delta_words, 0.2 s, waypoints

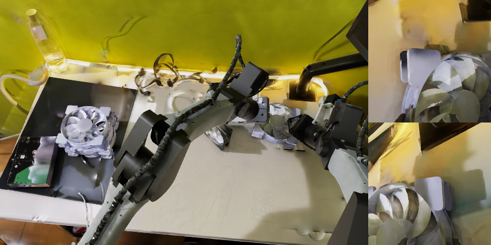R 315 723 432, -16 67 73, 82 50 -28, 37. L 219 721 464, 56 77 29, 82 -49 -27, 38. Camera 754, 0 85 52, 100 0 0

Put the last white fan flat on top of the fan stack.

R left 15 up 42 away 1 tipaway 1 ccw 2 tipleft 2 close 1 L right 11 up 47 near 9 cw 2 tipright 3 close 1
